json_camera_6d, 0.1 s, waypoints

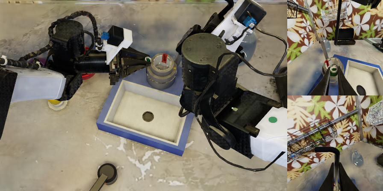R 138 -140 526, 29 -80 53, 87 45 20, 11. L 4 -86 681, 99 -4 13, 9 91 -41, 17. Camera 696, 0 -48 -88
{"right": {"position": [0.138, -0.140, 0.526], "rotation": [0.398, -0.402, -0.825, 0.870, 0.451, 0.199], "gripper": 0.011}, "left": {"position": [0.004, -0.086, 0.681], "rotation": [0.107, -0.417, -0.903, 0.089, 0.908, -0.409], "gripper": 0.017}}

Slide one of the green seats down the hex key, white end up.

{"right": {"position": [0.135, -0.143, 0.521], "rotation": [0.401, -0.393, -0.827, 0.868, 0.451, 0.207], "gripper": 0.000}, "left": {"position": [0.017, -0.090, 0.675], "rotation": [0.061, -0.373, -0.926, 0.022, 0.928, -0.372], "gripper": 0.016}}
